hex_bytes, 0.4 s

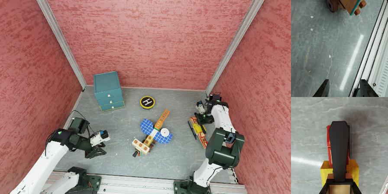R 371 777 423, -3 99 17, 99 1 17, 30. L -223 725 228, 60 80 2, 33 -23 -92, 44. Camera 896, 1 77 64, 100 -1 0

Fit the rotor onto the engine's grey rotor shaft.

76D7D58D383D74580BFFF800800800800800800868
